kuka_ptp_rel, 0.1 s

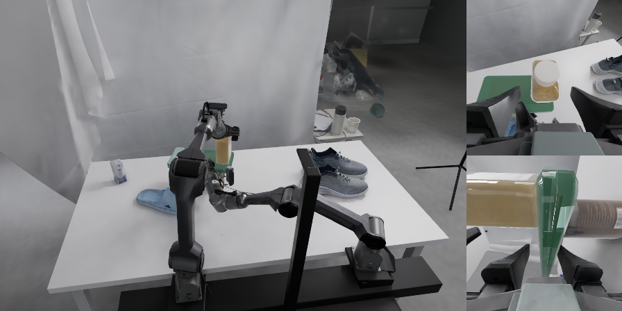R joints 80 161 -134 76 -57 25, 453 201 137, 99 15 2, 2 1 -100, 54. L joints -19 96 -95 -4 48 2, 450 128 274, 65 -26 -71, -35 -94 2, 92. Camera -656 272 932, 82 -14 -56, -17 -99 0

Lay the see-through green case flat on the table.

R: PTP_REL {A1 -0.04, A2 -0.18, A3 0.34, A4 -0.03, A5 0.05, A6 0.09}
R: GRIP(37.7)
L: PTP_REL {A1 -0.02, A2 1.07, A3 -0.10, A4 -0.05, A5 -0.91, A6 0.07}
L: GRIP(93.5)
